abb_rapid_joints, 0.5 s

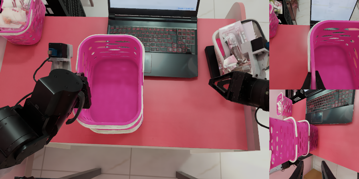R joints -2 82 93 -73 -38 14, 309 -213 300, 38 61 -69, 4 -76 -65, 33. L joints -41 80 91 -59 -24 -32, 315 129 311, 73 -8 -68, -4 -100 8, 8. Camera 133 -35 845, 28 5 -96, 4 -100 -4
T_ROB_R: MoveAbsJ [-1.8,81.7,92.5,-73.5,-38.4,14.2], vmax, fine, tool0;
T_ROB_R: g_MoveTo 33.0;
T_ROB_L: MoveAbsJ [-40.9,80.2,90.9,-59.4,-24.4,-31.7], vmax, fine, tool0;
T_ROB_L: g_MoveTo 7.9;

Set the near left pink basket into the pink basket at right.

T_ROB_R: g_MoveTo 33.8;
T_ROB_L: MoveAbsJ [-41.5,78.7,85.6,-55.9,-26.6,-32.0], vmax, fine, tool0;
T_ROB_L: g_MoveTo 0.0;
